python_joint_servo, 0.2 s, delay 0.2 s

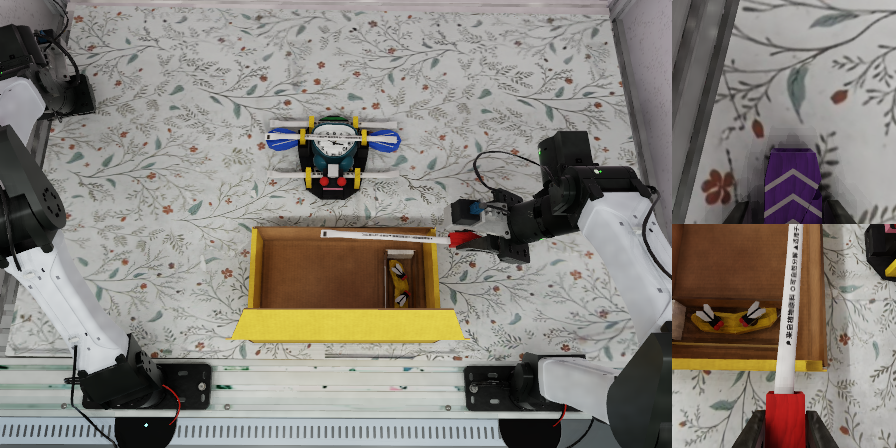R joints 1 81 53 -62 -40 -89, 221 -193 111, 0 64 -77, 100 0 0, 26. L joints 21 134 100 -28 4 8, 521 497 14, 48 11 -87, 21 -98 0, 39. Camera -6 11 867, 31 -1 -95, 1 -100 1
right.servo_j([0.010, 1.414, 0.929, -1.089, -0.699, -1.553])
right.gripper.move(0.026)
left.servo_j([0.375, 2.341, 1.745, -0.485, 0.066, 0.145])
left.gripper.move(0.039)

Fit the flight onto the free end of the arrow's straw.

right.gripper.move(0.018)
left.servo_j([0.370, 2.356, 1.770, -0.486, 0.063, 0.144])
